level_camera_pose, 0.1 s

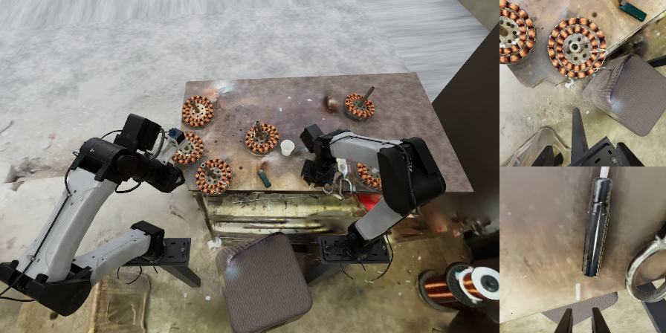R 224 830 424, -1 100 -1, 93 0 -36, 17. L -203 634 344, 28 91 31, 83 -6 -55, 50. Camera 862, 0 86 51, 100 0 0
R556708356499600499593500464017 L449658336528591531583494445050

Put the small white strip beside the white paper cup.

R556711356500600499594500467017 L449658336527591531583494445050
